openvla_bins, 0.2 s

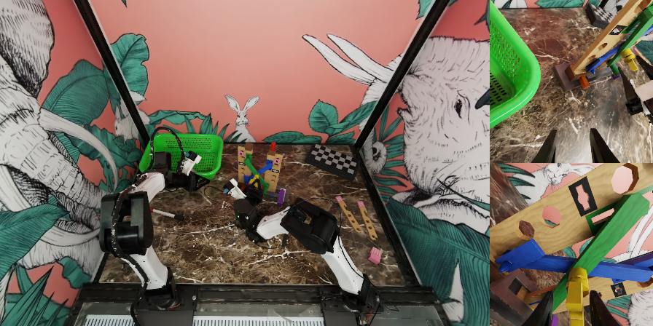R 43 88 908, 28 -71 64, 43 -50 -75, 36. L -165 72 899, 75 6 65, 63 20 -75, 32. Camera 879, 1 -64 -77

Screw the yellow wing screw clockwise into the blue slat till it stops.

128 128 128 129 127 128 82 128 128 128 128 128 128 88
